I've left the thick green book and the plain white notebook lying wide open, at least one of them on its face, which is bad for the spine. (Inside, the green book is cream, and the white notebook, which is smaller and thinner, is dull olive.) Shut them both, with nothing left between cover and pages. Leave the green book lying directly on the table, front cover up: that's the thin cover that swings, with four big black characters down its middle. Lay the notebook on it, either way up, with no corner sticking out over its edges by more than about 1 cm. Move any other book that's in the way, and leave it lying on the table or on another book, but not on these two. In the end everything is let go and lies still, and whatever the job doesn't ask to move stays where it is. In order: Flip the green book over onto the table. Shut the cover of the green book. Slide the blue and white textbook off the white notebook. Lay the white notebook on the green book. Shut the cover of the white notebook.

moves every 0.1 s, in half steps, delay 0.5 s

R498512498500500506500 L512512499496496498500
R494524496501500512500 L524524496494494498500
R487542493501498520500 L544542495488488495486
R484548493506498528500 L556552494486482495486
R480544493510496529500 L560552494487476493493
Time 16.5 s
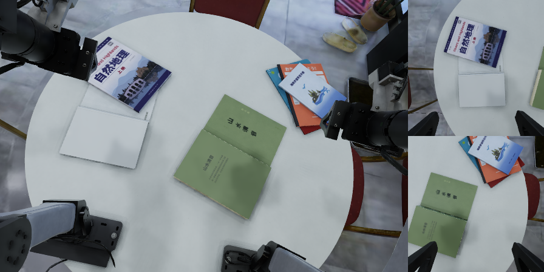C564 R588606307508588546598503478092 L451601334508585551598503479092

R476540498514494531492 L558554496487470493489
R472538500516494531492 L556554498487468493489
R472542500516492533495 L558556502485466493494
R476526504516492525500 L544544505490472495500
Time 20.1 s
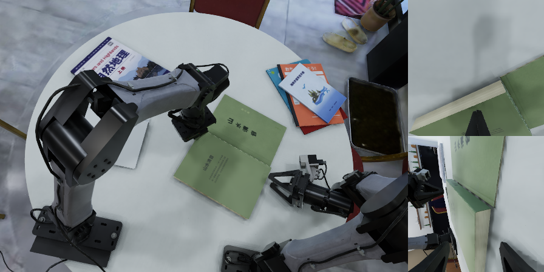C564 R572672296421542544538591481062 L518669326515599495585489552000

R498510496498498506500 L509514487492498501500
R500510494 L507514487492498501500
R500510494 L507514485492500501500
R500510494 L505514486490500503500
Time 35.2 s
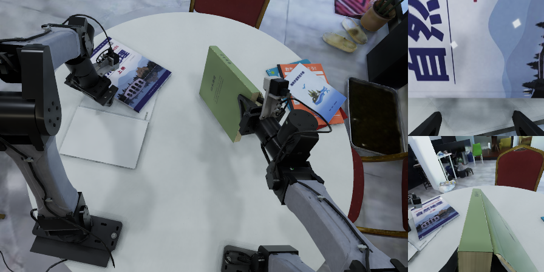C564 R544631340464523590593518532022 L445675358505599510587500450085

R488490497504494506500
R490494497502496504500
R492498497
R492498499
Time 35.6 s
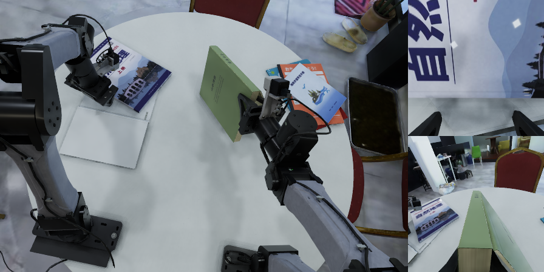C564 R544630340465521591593518532022 L445675358505599510587500450085

R494500498
R496502498
R496502498
R496502498
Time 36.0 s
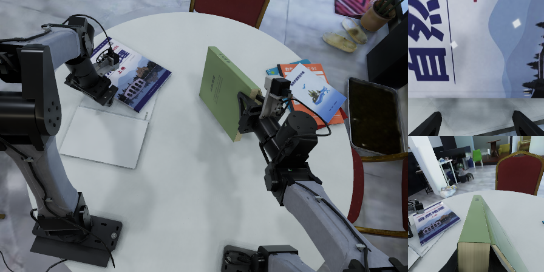C564 R543629340464518592593520532022 L445675358505599510587500450085

hold
hold
hold
hold
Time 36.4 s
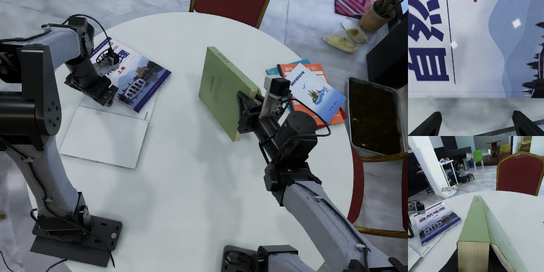C564 R543628340464518591592520533022 L445675358505599510587500450085

R500498498498498498490
R498494498
R496482498501496492490
R494470496503494488490
R492452495509492477490
R488438495512492471490
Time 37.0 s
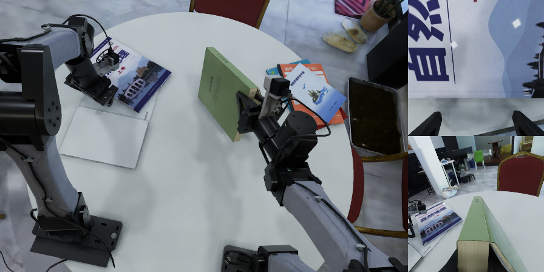C564 R542628340463518591592520534022 L445675358505599510587500450085

R488430497516492463490
R490422501521496456490
R494424504527500452490
R499426508531504450490
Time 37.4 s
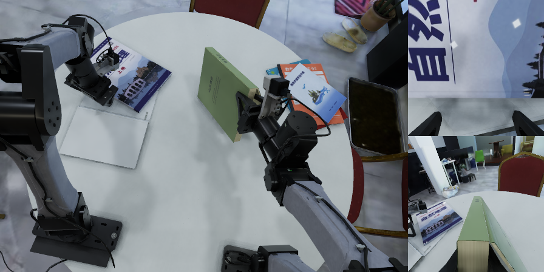C564 R541628339461519590592518536022 L445675358505599510587500450085

R507432514535510448490
R511436519536514445490
R518446525538520443490
R520452531538522443490
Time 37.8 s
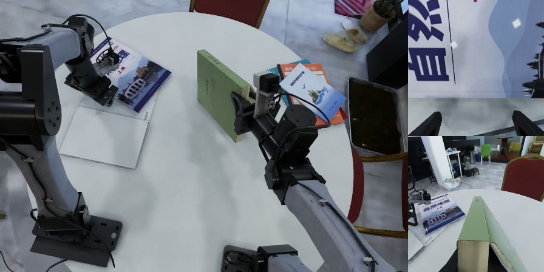C564 R536626338457524587590504543022 L445675358505599510587500450085

R522462535538526443490
R523470541538526443490
R523480543536528441490
R527488542536530441490
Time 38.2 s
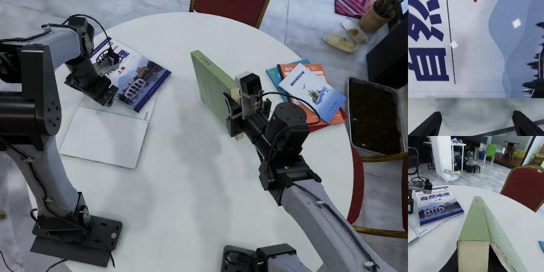C564 R532626337458526587587482547022 L445675358505599510587500450085

R529496540536530439490
R531502540534530440490
R533508538532530440490
R532512536530530440490
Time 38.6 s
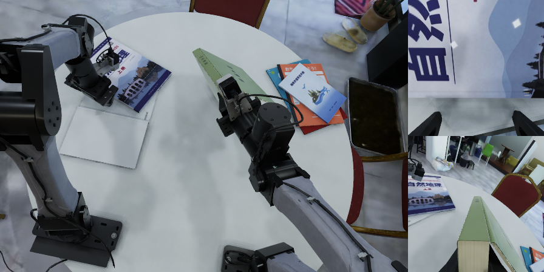C564 R529628340466527590580458543022 L445675358505599510587500450085

R534520532528528438490
R534526528526526436490
R536534524522522436490
R537540520520520437490
